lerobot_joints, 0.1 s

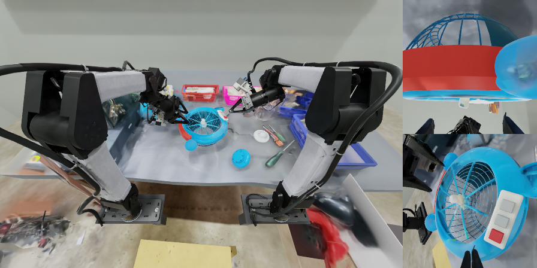R joints 0 111 87 -67 -56 -33, 362 -120 168, 1 84 -54, 55 -46 -70, 0. L joints -10 102 76 -50 44 -112, 347 84 144, 7 -70 -71, 99 11 -1, 60. Camera -76 17 564, 61 -1 -79, 0 -100 1
{"right_j1.pos": -0.2, "right_j2.pos": 110.5, "right_j3.pos": 87.5, "right_j4.pos": -66.7, "right_j5.pos": -56.5, "right_j6.pos": -32.6, "right_grip.pos": 0, "left_j1.pos": -9.5, "left_j2.pos": 102.1, "left_j3.pos": 76.5, "left_j4.pos": -50.1, "left_j5.pos": 43.6, "left_j6.pos": -111.7, "left_grip.pos": 66}

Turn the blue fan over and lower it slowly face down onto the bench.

{"right_j1.pos": -0.2, "right_j2.pos": 110.5, "right_j3.pos": 87.5, "right_j4.pos": -66.7, "right_j5.pos": -56.5, "right_j6.pos": -32.7, "right_grip.pos": 0, "left_j1.pos": -9.5, "left_j2.pos": 102.1, "left_j3.pos": 76.5, "left_j4.pos": -50.1, "left_j5.pos": 43.6, "left_j6.pos": -111.7, "left_grip.pos": 66}
